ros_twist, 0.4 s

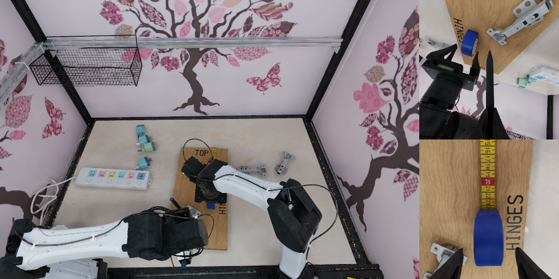R 261 -59 82, 22 -2 -98, -8 -100 1, 62. L 153 33 206, 70 -13 -71, -10 96 -27, 8. Camera -118 -52 883, 63 0 -77, -2 -100 -1

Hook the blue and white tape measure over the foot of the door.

right_twist: {linear: {x: 0.012, y: -0.001, z: -0.051}, angular: {x: 0.00, y: 0.00, z: 0.00}}
right_gripper: {position: 0.062}
left_twist: {linear: {x: 0.000, y: 0.000, z: 0.000}, angular: {x: 0.00, y: 0.00, z: 0.00}}
left_gripper: {position: 0.000}
